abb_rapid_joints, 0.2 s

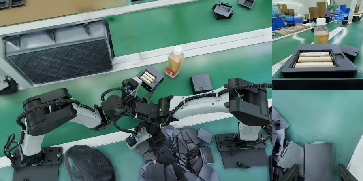R joints 77 110 68 -35 -27 -38, 16 -28 26, -40 30 -87, 84 50 -21, 62. L joints -69 121 48 70 -22 -1, 240 -42 122, 68 -73 -3, -73 -68 1, 82. Camera -148 7 884, 43 -1 -90, -7 -100 -2
T_ROB_R: MoveAbsJ [76.7,110.4,68.2,-34.8,-26.9,-38.5], vmax, fine, tool0;
T_ROB_R: g_MoveTo 62.3;
T_ROB_L: MoveAbsJ [-69.4,120.7,48.4,70.5,-22.5,-1.2], vmax, fine, tool0;
T_ROB_L: g_MoveTo 82.4;

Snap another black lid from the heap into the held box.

T_ROB_R: MoveAbsJ [76.6,110.6,67.4,-33.6,-26.6,-38.4], vmax, fine, tool0;
T_ROB_R: g_MoveTo 61.8;
T_ROB_L: g_MoveTo 60.2;
